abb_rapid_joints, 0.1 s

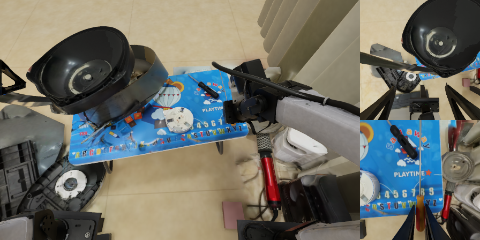R joints 21 96 63 -35 5 11, 360 -185 73, 39 6 -92, 15 -99 0, 17. L joints 13 78 99 -84 7 11, 277 354 304, 48 -1 -88, 1 -100 1, 92. Camera 60 -29 587, 47 2 -88, 4 -100 0
T_ROB_R: MoveAbsJ [21.2,96.2,63.4,-34.8,5.2,11.4], vmax, fine, tool0;
T_ROB_R: g_MoveTo 16.5;
T_ROB_L: MoveAbsJ [13.1,77.6,98.8,-84.1,7.1,10.8], vmax, fine, tool0;
T_ROB_L: g_MoveTo 91.8;

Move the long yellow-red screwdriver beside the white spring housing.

T_ROB_R: MoveAbsJ [28.1,96.0,66.6,-35.5,8.4,23.7], vmax, fine, tool0;
T_ROB_R: g_MoveTo 0.0;
